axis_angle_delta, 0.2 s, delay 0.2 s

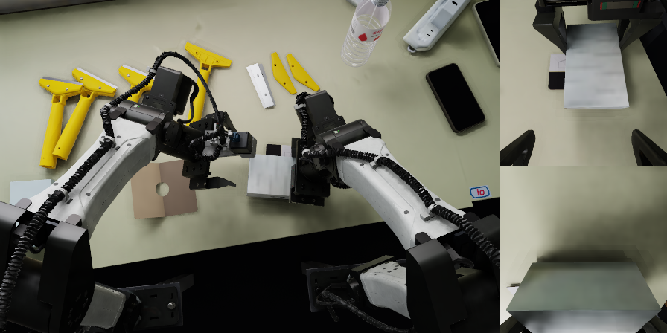R 221 -126 28, -2 25 -97, -98 16 7, 79. L 261 -1 76, -16 -66 -73, -98 19 4, 93. Camera 92 -19 796, 21 -2 -98, -10 -100 0

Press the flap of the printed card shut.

right position: 1.1 -0.9 -0.3; rotation: -0.56 -0.83 -0.01 3.1; gripper: 6.8
left position: 0.1 -0.2 3.0; rotation: -0.90 -0.45 0.01 2.8; gripper: 9.4
